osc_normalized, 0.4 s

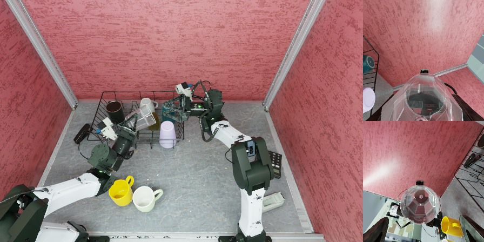R 422 -6 299, -6 100 5, 37 7 -93, 98. L 370 103 296, 89 -39 24, -30 -9 95, 69. Camera -107 -58 879, 63 -1 -78, 0 -100 1

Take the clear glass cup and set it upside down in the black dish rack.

[-0.213, 0.106, -0.227, -0.078, -0.205, 0.049, -1.00, 0.080, 0.122, -0.051, 0.204, 0.125, -0.017, 0.44]
